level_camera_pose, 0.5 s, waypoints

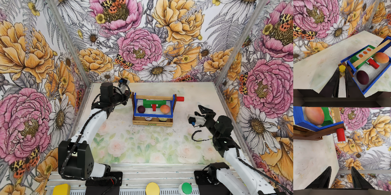R 305 667 446, -31 18 93, 19 -95 24, 49. L -108 629 547, 53 41 74, 81 -1 -58, 13. Camera 889, 0 78 63, 100 0 0
R576667361469518593519405524049 L473657387553541574581499442013

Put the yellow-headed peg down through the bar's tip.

R576667361469518593519405524050 L473658387552543574582499442036
